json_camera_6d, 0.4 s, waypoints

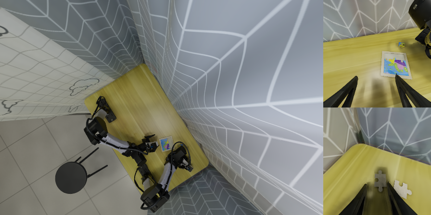R 201 432 1035, 69 47 55, -54 84 -3, 41. L -45 247 983, 78 -27 56, 35 94 -2, 77. Camera 1078, 0 -4 -100
{"right": {"position": [0.201, 0.432, 1.035], "rotation": [0.477, 0.279, -0.834, -0.545, 0.838, -0.031], "gripper": 0.041}, "left": {"position": [-0.045, 0.247, 0.983], "rotation": [0.521, -0.213, -0.826, 0.346, 0.938, -0.023], "gripper": 0.077}}

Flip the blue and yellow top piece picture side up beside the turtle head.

{"right": {"position": [0.202, 0.444, 1.038], "rotation": [0.441, 0.265, -0.858, -0.569, 0.822, -0.039], "gripper": 0.040}, "left": {"position": [-0.045, 0.247, 0.984], "rotation": [0.523, -0.212, -0.825, 0.345, 0.938, -0.022], "gripper": 0.077}}
